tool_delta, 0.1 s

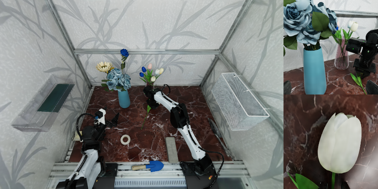R 101 865 577, 8 98 18, 61 10 -78, 15. L -191 641 392, 45 -10 89, 89 0 -45, 95. Camera 882, 0 77 64, 100 0 0

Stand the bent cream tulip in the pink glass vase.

R500501503500500500493 L500500500500500500500
